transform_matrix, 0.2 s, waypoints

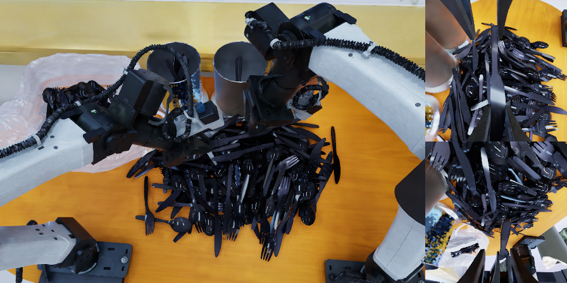R 262 -37 190, -10 32 -94, -96 -27 2, 30. L 223 56 162, 19 -71 -68, -97 -25 -1, 17. Camera -67 0 729, 46 7 -88, 8 -100 -3
right matrix: 0.248 -0.963 -0.105 0.262 -0.908 -0.269 0.321 -0.037 -0.337 0.016 -0.941 0.190; gripper: 0.030
left matrix: 0.167 -0.967 0.191 0.223 -0.654 -0.254 -0.713 0.056 0.738 -0.005 -0.675 0.162; gripper: 0.017

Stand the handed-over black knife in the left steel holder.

right matrix: 0.361 -0.930 -0.067 0.234 -0.914 -0.367 0.174 -0.048 -0.186 -0.002 -0.983 0.190; gripper: 0.026
left matrix: 0.109 -0.957 0.268 0.244 -0.728 -0.261 -0.634 0.074 0.676 -0.126 -0.726 0.188; gripper: 0.012
